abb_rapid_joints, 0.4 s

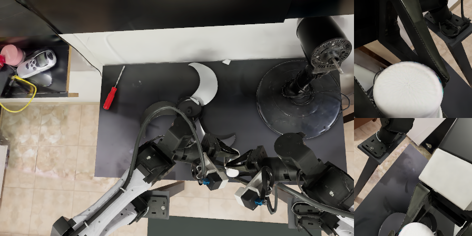R joints 45 64 55 -31 -42 -69, 137 -13 351, -8 88 -47, 74 37 56, 33. L joints -41 74 52 -20 50 72, 165 -8 313, -15 -89 -44, -75 39 -53, 43. Camera 147 0 1081, 17 18 -97, 3 -98 -18
T_ROB_R: MoveAbsJ [44.5,64.3,55.1,-31.5,-42.2,-69.2], vmax, fine, tool0;
T_ROB_R: g_MoveTo 33.3;
T_ROB_L: MoveAbsJ [-41.4,74.2,51.6,-20.3,50.2,71.5], vmax, fine, tool0;
T_ROB_L: g_MoveTo 43.2;

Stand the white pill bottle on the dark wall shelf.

T_ROB_R: MoveAbsJ [47.7,56.1,42.3,-14.8,-33.2,-54.3], vmax, fine, tool0;
T_ROB_R: g_MoveTo 30.6;
T_ROB_L: MoveAbsJ [-44.8,67.2,41.0,-3.3,44.1,56.3], vmax, fine, tool0;
T_ROB_L: g_MoveTo 0.0;
